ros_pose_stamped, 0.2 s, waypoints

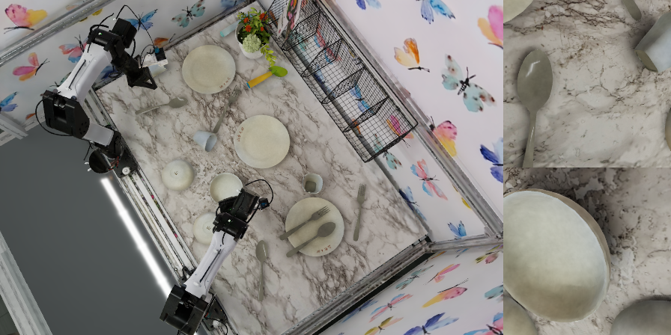R 239 -111 121, 10 40 -91, -24 -88 -41, 45. L 240 365 190, 31 -43 -85, -23 -90 37, 0. Camera 197 -303 1445, 13 20 -97, 84 -54 0
right_pose: {position: {x: 0.2391, y: -0.1110, z: 0.1206}, orientation: {x: -0.969, y: 0.128, z: -0.021, w: 0.210}}
right_gripper: {position: 0.0449}
left_pose: {position: {x: 0.2395, y: 0.3648, z: 0.1897}, orientation: {x: 0.958, y: -0.080, z: 0.181, w: 0.209}}
left_gripper: {position: 0.0000}

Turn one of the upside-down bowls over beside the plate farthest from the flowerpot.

right_pose: {position: {x: 0.2418, y: -0.0951, z: 0.0699}, orientation: {x: -0.969, y: 0.131, z: -0.023, w: 0.209}}
right_gripper: {position: 0.0444}
left_pose: {position: {x: 0.2398, y: 0.3647, z: 0.1893}, orientation: {x: 0.957, y: -0.080, z: 0.181, w: 0.211}}
